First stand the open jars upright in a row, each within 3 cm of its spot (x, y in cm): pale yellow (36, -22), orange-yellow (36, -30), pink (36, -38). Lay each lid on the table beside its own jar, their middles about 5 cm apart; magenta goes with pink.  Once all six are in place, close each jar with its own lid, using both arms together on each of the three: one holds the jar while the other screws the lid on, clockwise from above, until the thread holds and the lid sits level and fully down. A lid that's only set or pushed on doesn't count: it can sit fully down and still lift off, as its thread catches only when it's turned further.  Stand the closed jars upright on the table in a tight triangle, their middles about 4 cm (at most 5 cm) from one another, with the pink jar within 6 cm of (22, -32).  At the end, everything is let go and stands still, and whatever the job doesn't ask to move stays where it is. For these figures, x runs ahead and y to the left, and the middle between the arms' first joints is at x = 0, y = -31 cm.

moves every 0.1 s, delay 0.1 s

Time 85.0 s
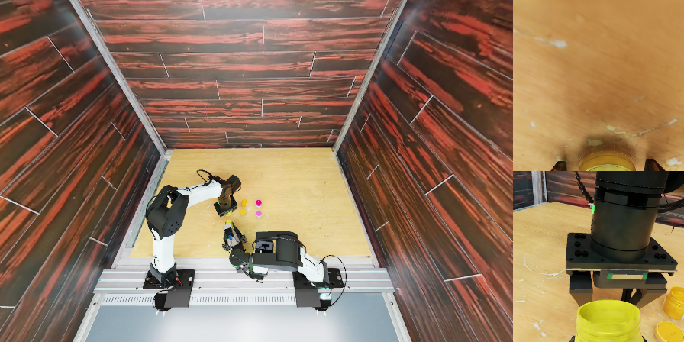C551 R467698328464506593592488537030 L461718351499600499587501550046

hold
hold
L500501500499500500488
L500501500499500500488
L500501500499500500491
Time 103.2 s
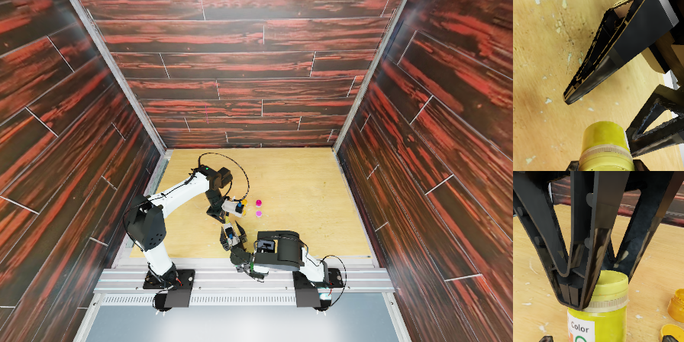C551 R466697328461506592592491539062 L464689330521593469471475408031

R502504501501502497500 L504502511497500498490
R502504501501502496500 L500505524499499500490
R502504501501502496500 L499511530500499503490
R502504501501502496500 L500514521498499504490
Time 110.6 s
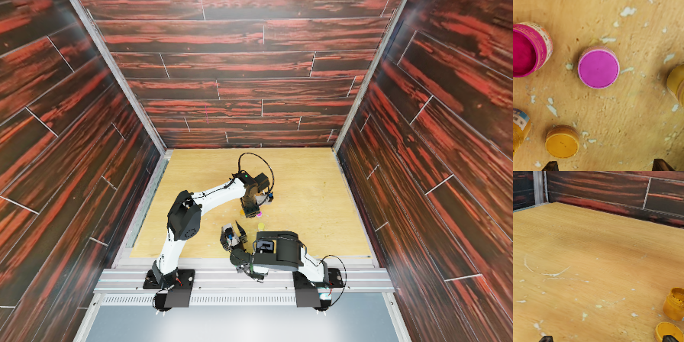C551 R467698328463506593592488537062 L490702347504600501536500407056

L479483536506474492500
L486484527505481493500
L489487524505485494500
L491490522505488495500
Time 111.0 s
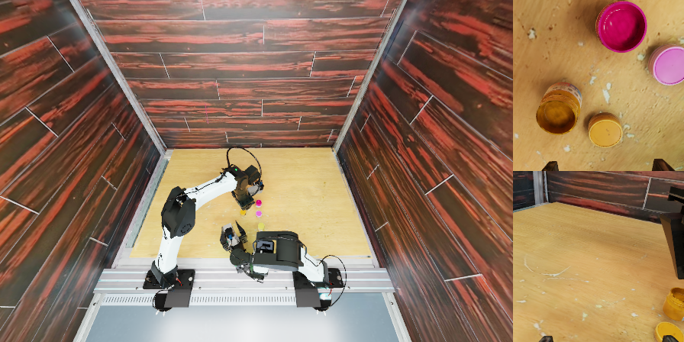C551 R467698328463506593592488537062 L483702356507600505558500419056

L490491521505489495500
L491491519504491496500
L494494516504494496500
L498496512504496497500
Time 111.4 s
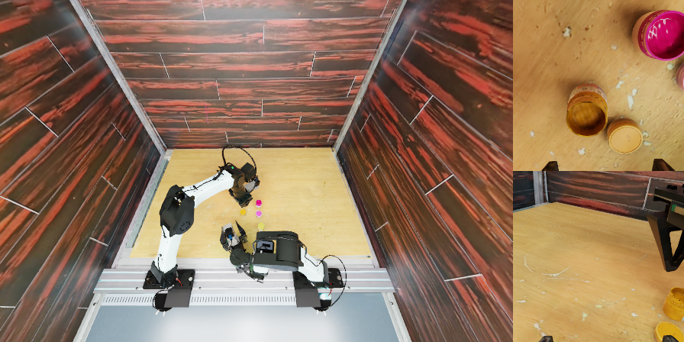C551 R467698328463506593592488537062 L481702360508599506565499424056

L500499510504498497500
L499500509503498498500
L499501510503499498500
L499502510503499498500
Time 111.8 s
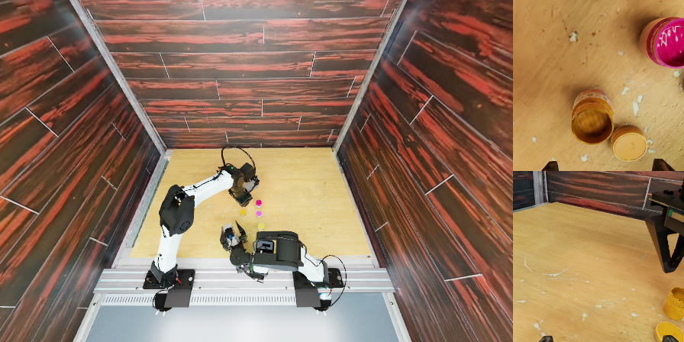C551 R467698328463506593592488537062 L482704361510599508566499425056

L498503509503499499500
L497502508
L497500508
L497500508
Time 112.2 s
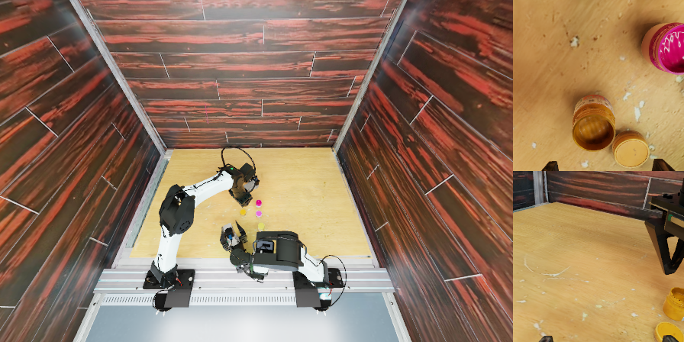C551 R467698328463506593592488537062 L482705361511599508566499425056

L497500507
L497500506
L497500505
L497500505
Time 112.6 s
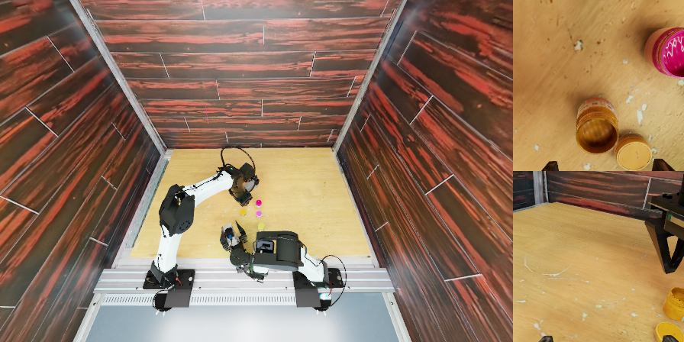C551 R467698328463506593592488537062 L482705362511599509566499425056

L497500504
L497500504
L498500503
L498500503
L498500503
L498500503
L498500503
L498500503
L498500502
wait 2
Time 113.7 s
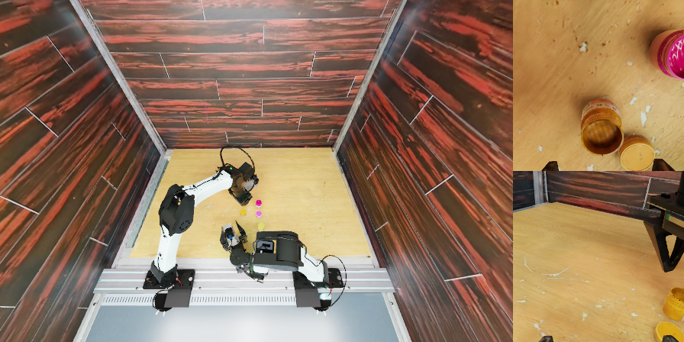C551 R467698328463506593592488537062 L481705363512599510567500426056

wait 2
L501508501
L502515502
L502519502
L502520502
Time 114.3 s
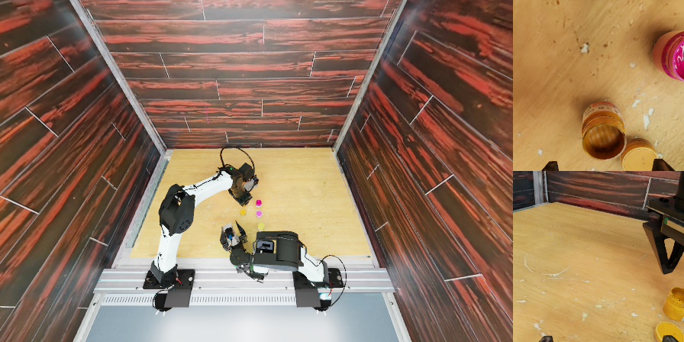C551 R467698328463506593592488537062 L481706363511599510567500426056

L503518503
L503514503
L503512503
L502512502
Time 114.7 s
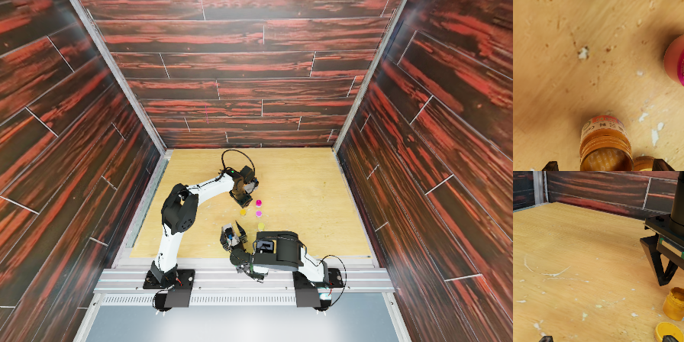C551 R467698328463506593592488537062 L482712364511599510567500426056

L502512502
L502511501
L502508501499500500490
L502506501500500500490
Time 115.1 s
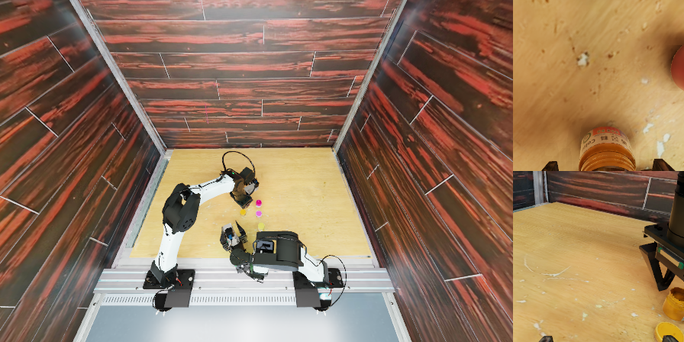C551 R467698328463506593592488537062 L482714364511599510567500426052

L502504501500500500495
L502503501
L502503500
L501503500
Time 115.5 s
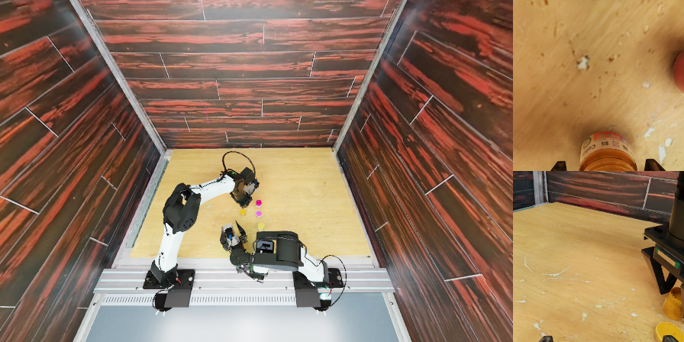C551 R467698328463506593592488537062 L482715364512599510567500426046

L501503500
L501503500
L501503500
L501503500
L501503500
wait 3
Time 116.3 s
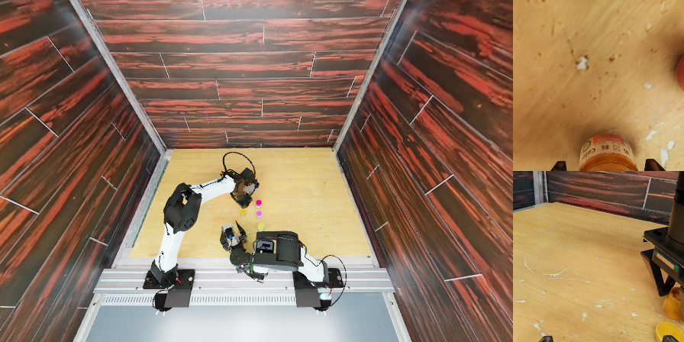C551 R467698328463506593592488537062 L482715364511599510567500426046

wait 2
L501499500500500500487
L501499500500500500487
L501499500500500500488
L501499500500500500495
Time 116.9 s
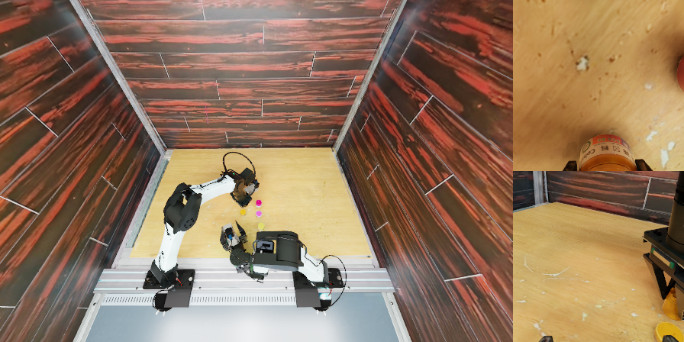C551 R467698328463506593592488537062 L482716364511599510567500426033

L501499500500500500486
L501499500500500500486
L500486499500500500488
L498473498500500500488
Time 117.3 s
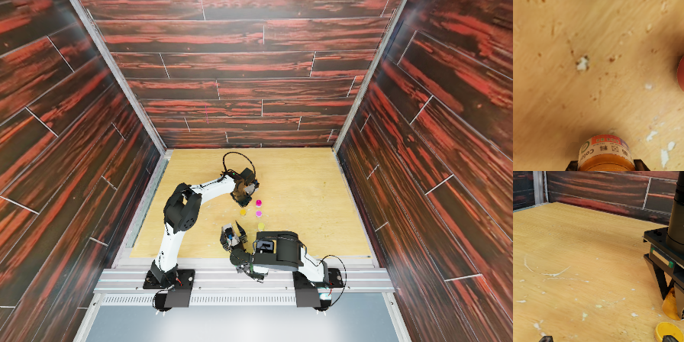C551 R467698328463506593592488537062 L482715364511599510567500426032

L494459493497504496488
L489448488494508492490
L480452478491512488490
L474457471490514485490
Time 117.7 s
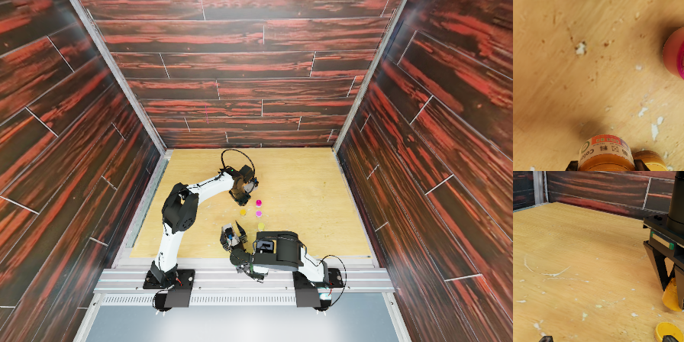C551 R467698328463506593592488537062 L479707362514599504564494423032

L479470471492513487490
L479484464490515487490
L480492461488516486490
L483492465490515487490
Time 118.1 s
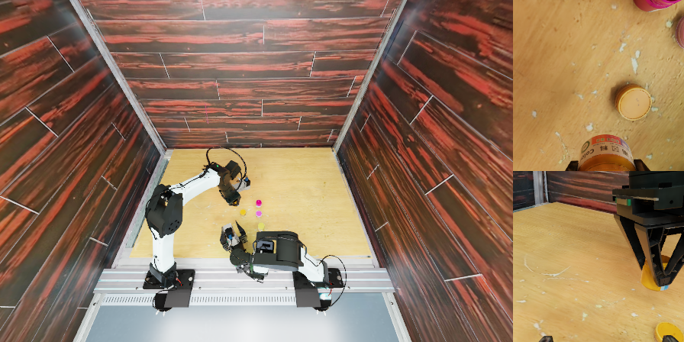C551 R467698328463506593592488537062 L470703355524597492554480418031

L483487469492514486490
L488484470493513485490
L489485468493512486490
L490486471493511487490
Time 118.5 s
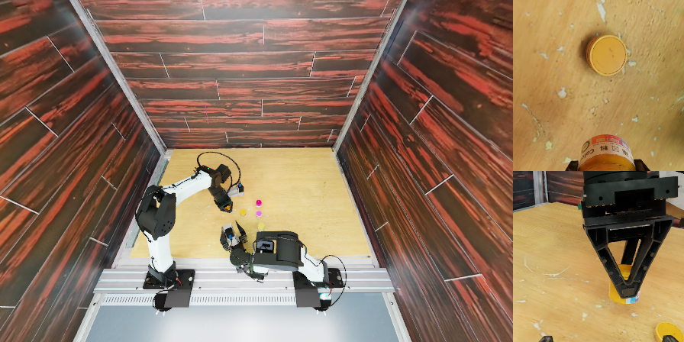C551 R467698328463506593592488537062 L464703349530594482544470416031

L495487478495508490490
L499485480497506491490
L502484480498505493490
L502483479498504493490
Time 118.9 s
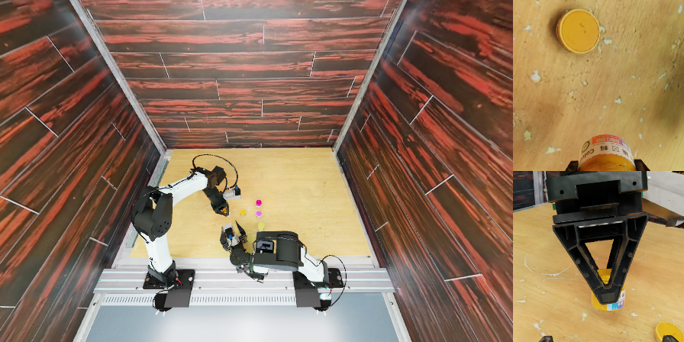C551 R467698328463506593592488537062 L462703344534591475536463414031

L503484480498503494490
L503485480497502494490
L503486480497502495490
L503486480497502495490
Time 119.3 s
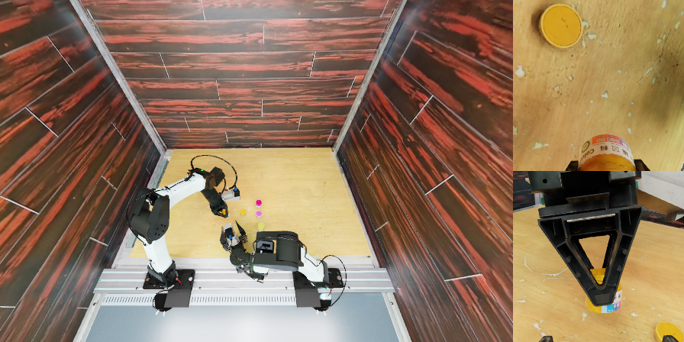C551 R467698328463506593592488537062 L462701342536590475535462414032

L503486483498502495490
L504487485498502495490
L504488487498502496490
L504489487498502496490
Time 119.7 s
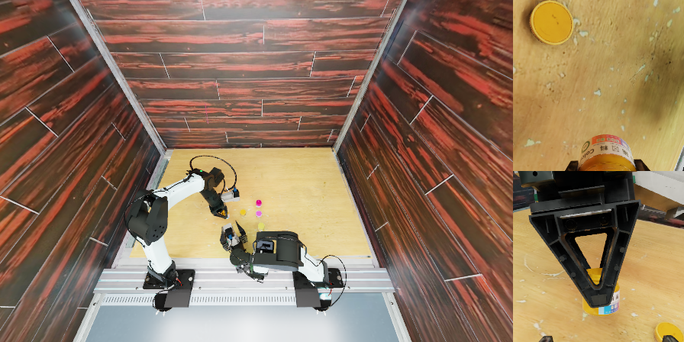C551 R467698328463506593592488537062 L461700340536590474534461414032

L503489487498502496490
L503489488498502496490
L503489488498502496490
L503489488498502496490
L504489488499502496490
L504489488499502496490
L503491490499501496490
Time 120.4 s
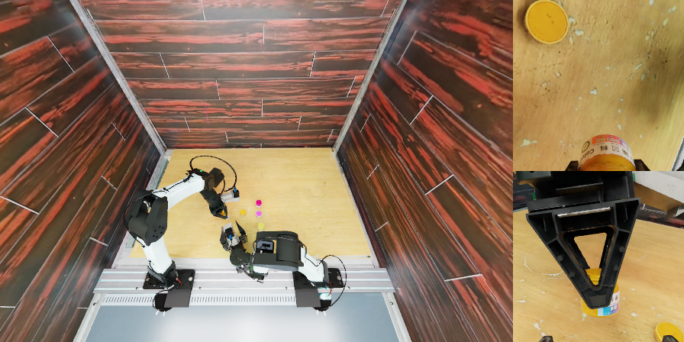C551 R467698328463506593592488537062 L462700340537589474534461414032

L502493491498501497490
L502494492498501497490
L502494492499501497490
L502494493
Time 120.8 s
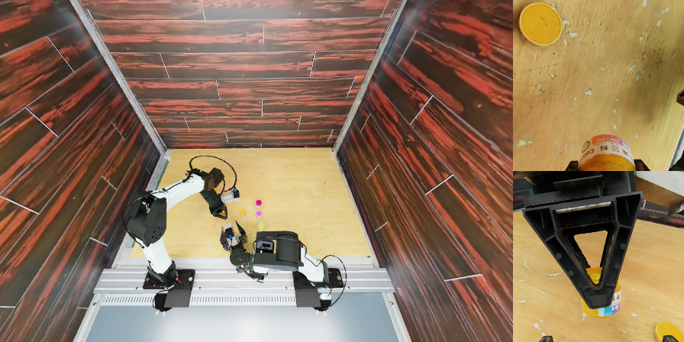C551 R467698328463506593592488537062 L462699339537589473533460414032

L501494493
L502494493
L502494493
L502494493
L502494494
L502494494
L502494495
L501495495
L501496495
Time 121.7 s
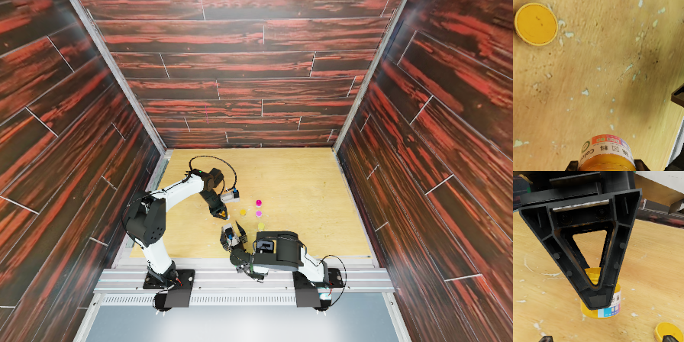C551 R467698328463506593592488537062 L462699338538588473532460414032

L501496495
L501496496
L501496496
L501496496
L501495496
L501495496
L501495496
L501495496
L505495489
L507496482
L512496474
L515495472499500499490
L514493476
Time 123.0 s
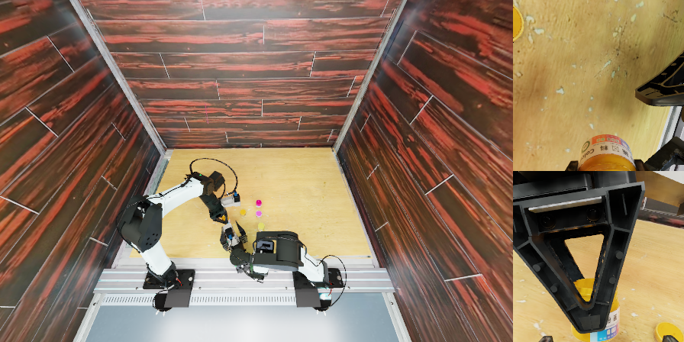C551 R467698328463506593592488537062 L464697330538588471529459414032

L512491481
R500500500500500500484 L508494490500497499490
R500500500500500500484 L505497497500496499490
R500500501500500500478 L503501501499497499490
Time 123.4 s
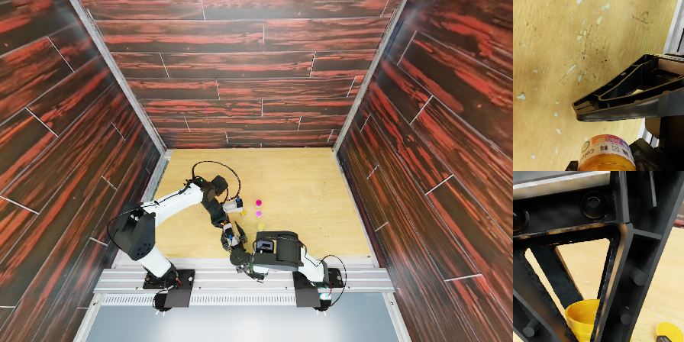C551 R467698328463506593592488537051 L467695325538588471529459413032

R500500500500500500487 L502502502
R500500501500500500487 L502502502
R501500501500501500493 L499502501
R501500501500501500486 L499503501
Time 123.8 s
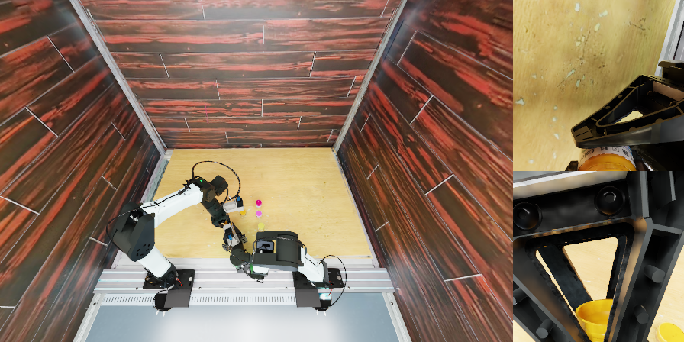C551 R466698328463506592592488538032 L468694325540587471528458414032

R501500501500501500487 L499503501
R501500501500501500488 L499503501499498502518
L499503501499498502518
L499503501499498502513
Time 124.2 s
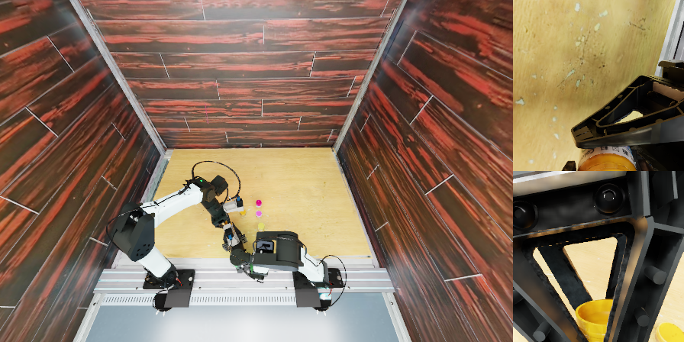C551 R467698328463506593592488538032 L468694325540587471529458414048

L499503501
L496493506
L493483511
L493478516500494503500
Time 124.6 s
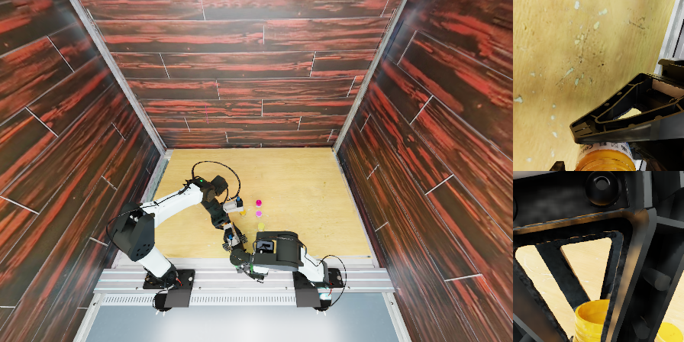C551 R467698328463506593592488537032 L467692325540587470530457415048

L493479519500490504500
L495489518498484508500
L498494518498479510500
L503500521498475511508
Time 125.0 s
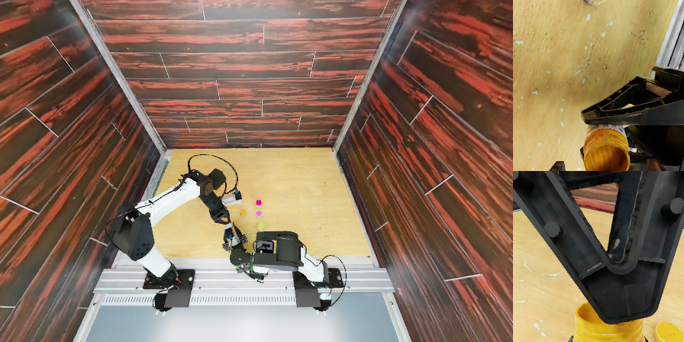C551 R467698328463506593592488537032 L467686329540588475541459418048

L506505522498473512508
L509507524498472512500
L512508525499472512500
L512508526500472511500
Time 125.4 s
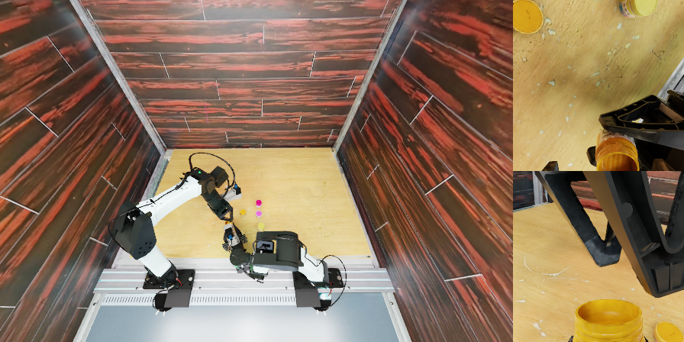C551 R467698328463506593592488537032 L468687333536591480561461432055

L512507527501472511500
L512507527501471511500
L512507528502471511500
L511509527501471511500
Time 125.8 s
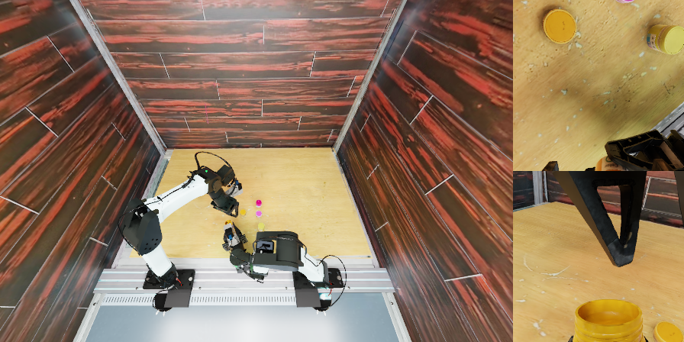C551 R467698328463506593592488537032 L472689338529595487582468453055

L510510526501471512500
L510511525501471512500
L509513524501471512500
L507514522501471512500
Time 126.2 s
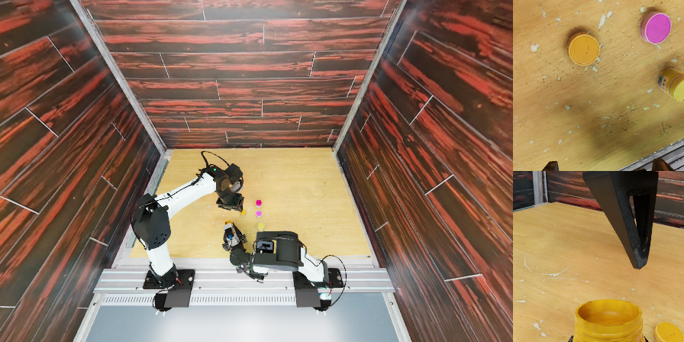C551 R467698328463506593592488537032 L476691343522597493594477476055

L505516521501471512500
L504517519501471513500
L504518518501471513500
L504518517501471513500
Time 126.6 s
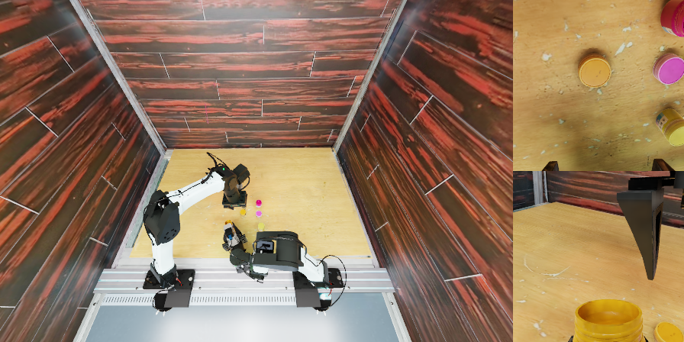C551 R467698328463506593592488537032 L479695347514599496599486502055

L503518517501471513500
L501519515501473513500
L499520513501475512500
L497517510501482510500
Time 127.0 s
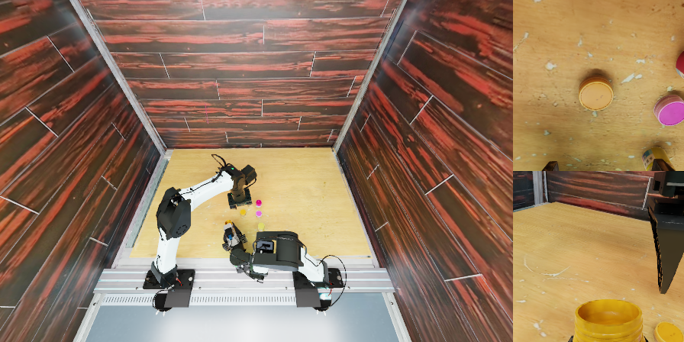C551 R467698328463506593592488537032 L481699350507600497597494524056

L496515508501488508500
L496514507502493506500
L497514507502496505500
L497516506502498504500
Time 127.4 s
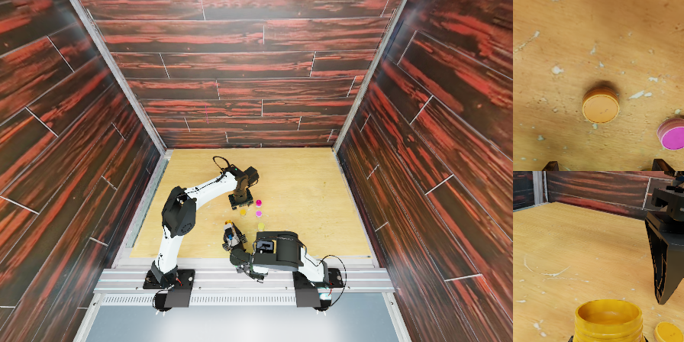C551 R467698328463506593592488537032 L481702351503600497594499535056

L498518506502499504500
L497520506502499504500
L497520505502499504500
L497518505502499505500
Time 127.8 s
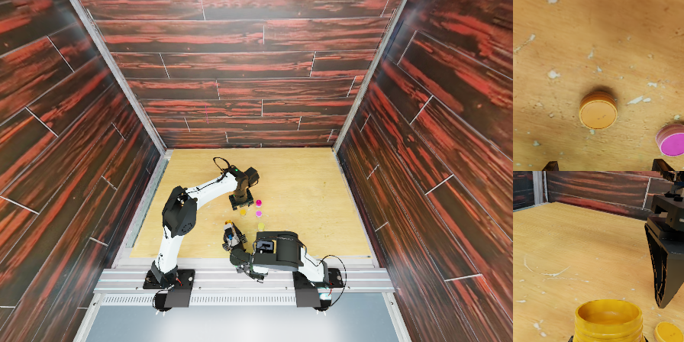C551 R467698328463506593592488537032 L481704352503600497593498536056

L497515505501499505500
L497512505502499504500
L497511505502500504500
L497509505502500504500
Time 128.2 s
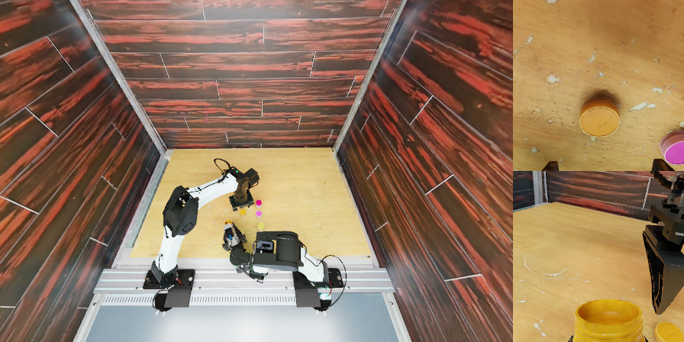C551 R467698328463506593592488537032 L481706352503600497593499536056

L496509504502500504500
L496509504502500504500
L496509504502500504500
L496509504501500504500
L495509504501500504500
L496509503501500504500
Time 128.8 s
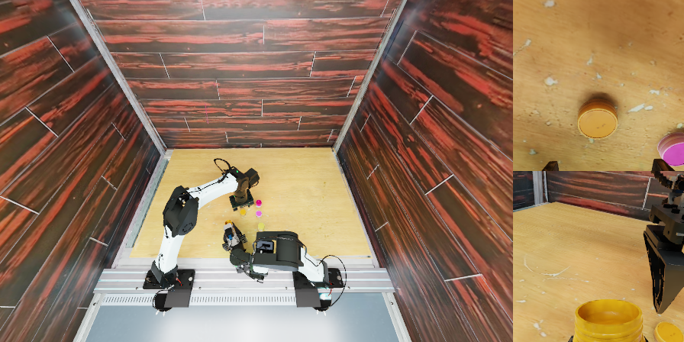C551 R467698328463506593592488537032 L481706352503600498593499536056

L496508503501500504500
L497508503501500504500
L497508502501500504500
L497508502501500503500
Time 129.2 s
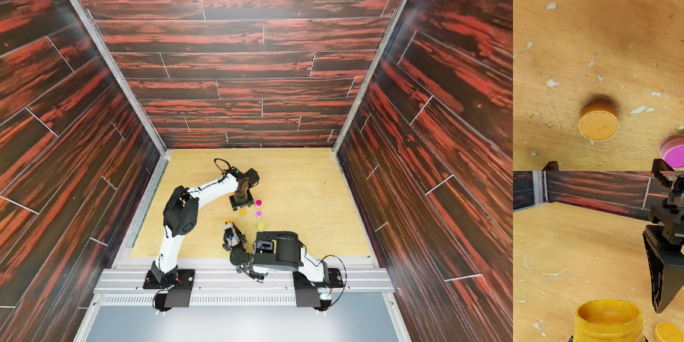C551 R467698328463506593592488537032 L481706352502600498593499536056

L497508502501500503500
L497508502500500503500
L497507502500500503500
L497507502500500503500
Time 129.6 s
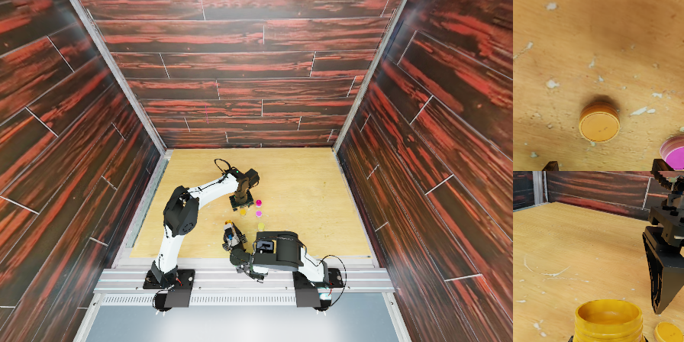C551 R467698328463506593592488537032 L481707352502600498593499536056

L497507502500500503500
L497507502501500503500
L498505502
L499502502
L499502502
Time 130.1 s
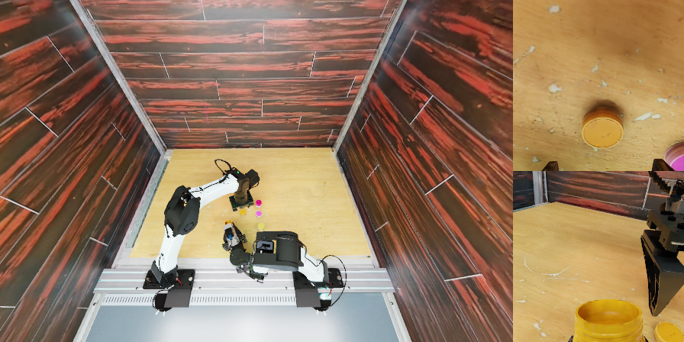C551 R467698328463506593592488537032 L481708352500600498593501536056

L500502501
L500502501
L500502501
L500502501
L500502501
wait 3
L500510499
L499518497499499501500
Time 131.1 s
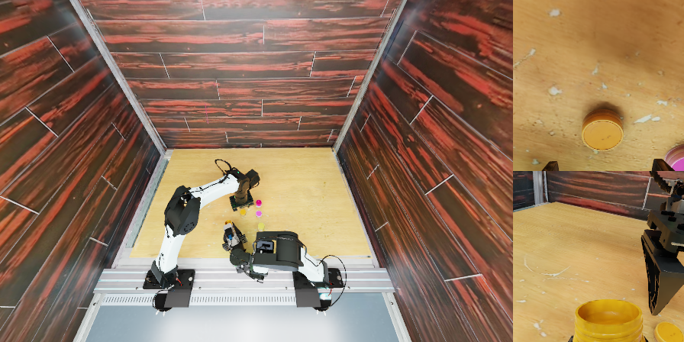C551 R467698328463506593592488537032 L481708353499600499593501536056

L499517497
L500517498
L501514499
L501513499
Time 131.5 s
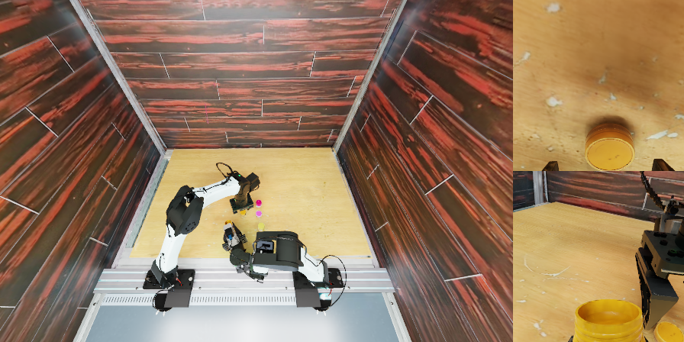C551 R467698328463506593592488537032 L480714352498600497593503537056

L501512499
L501508500
L501508500
L501508500
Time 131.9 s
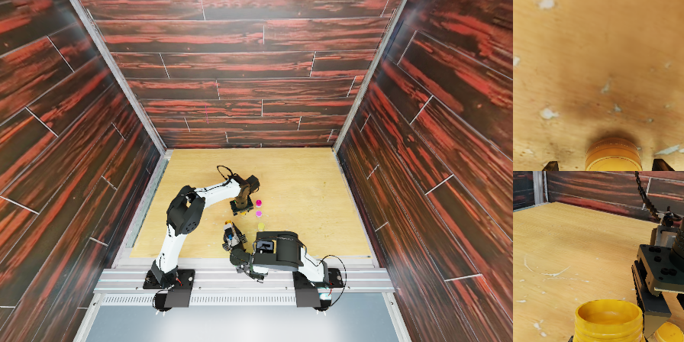C551 R467698328463506593592488537032 L480717351498600498593502537056

L500507500
L501504501500500500490
L503501502500500499490
L502501501500500500495
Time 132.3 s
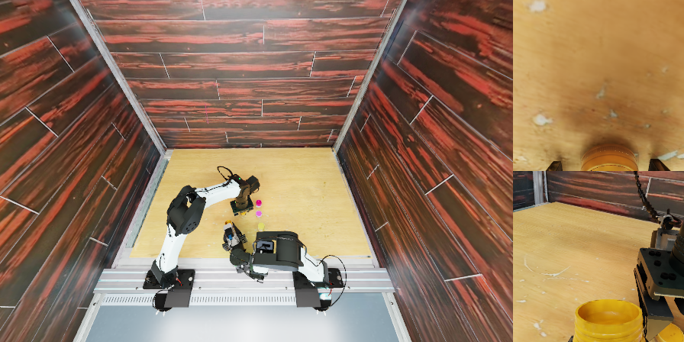C551 R467698328463506593592488537032 L481718352499600499593501537049

hold
hold
hold
L500501500500500500488
L500501500500500500488
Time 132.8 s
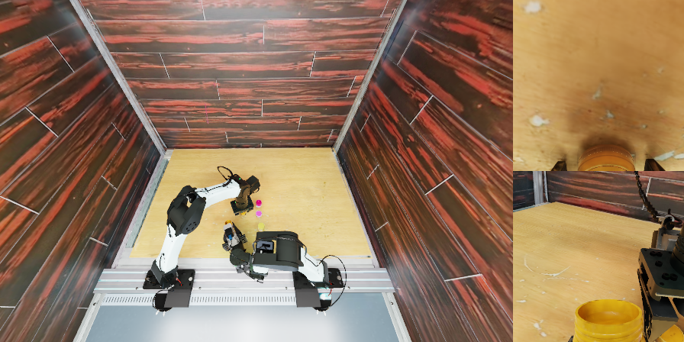C551 R467698328463506593592488537032 L481718352499600499593501536041

L500501500499500500491
hold
L498501499499500501495
L498501499
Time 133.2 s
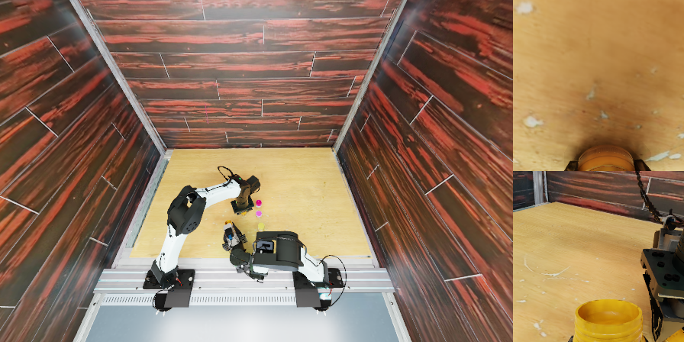C551 R467698328463506593592488537032 L481718352500600499593500536032

L498501499499500501486
L498501499499500501487
L498489499499500501488
L498478499499500501488
